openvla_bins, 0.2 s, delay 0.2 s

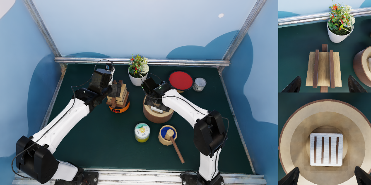R 107 66 906, 12 23 97, 94 30 -19, 91. L -137 -37 821, 17 -25 95, 97 19 -13, 74. Camera 901, 1 -56 -83

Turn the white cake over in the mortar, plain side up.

128 128 129 128 129 127 247 128 128 128 128 128 128 204
